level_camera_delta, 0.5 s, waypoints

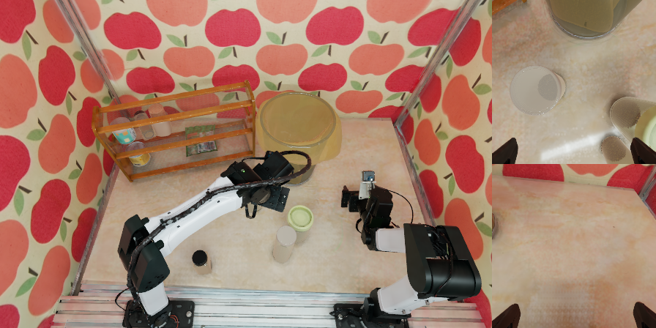R 377 852 477, 12 44 89, 99 -13 -7, 96. L 38 730 392, 16 90 41, 94 -1 -34, 96. Camera 919, -2 82 57, 100 2 0

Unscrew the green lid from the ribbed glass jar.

L602500452477520505500
